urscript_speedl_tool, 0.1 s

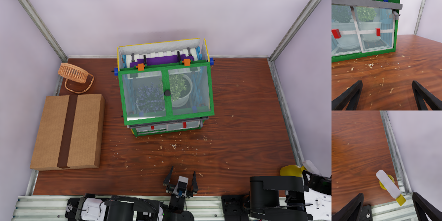R 501 685 81, 13 74 66, 98 1 -19, 85. L 64 830 115, 24 7 97, 97 0 -24, 87. Camera 875, -1 91 42, 100 1 0

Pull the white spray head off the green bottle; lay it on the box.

speedl(in_tool([0.008, -0.012, 0.060, 0.04, -0.01, -0.02]), a=5) # right
rq_move(19) # right
speedl(in_tool([0.000, 0.000, 0.000, 0.00, 0.00, 0.00]), a=5) # left
rq_move(13) # left
